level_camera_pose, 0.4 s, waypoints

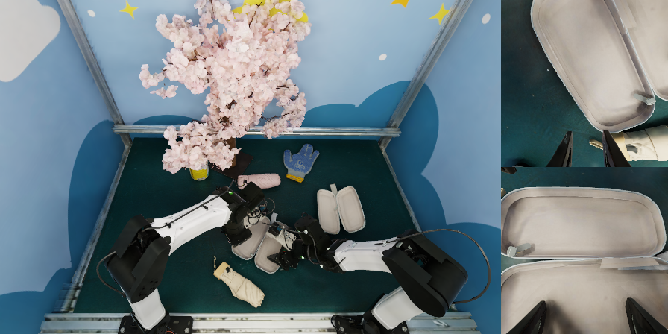R 110 873 361, -63 71 32, 46 1 89, 79. L -24 810 375, 2 99 14, 54 10 -83, 28. Camera 891, 2 78 63, 100 -3 0
R528718340437571532546501589079 L494703344502599514554510417028

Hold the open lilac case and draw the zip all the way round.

R532723336441575529547503588080 L497704340499600499581500442028
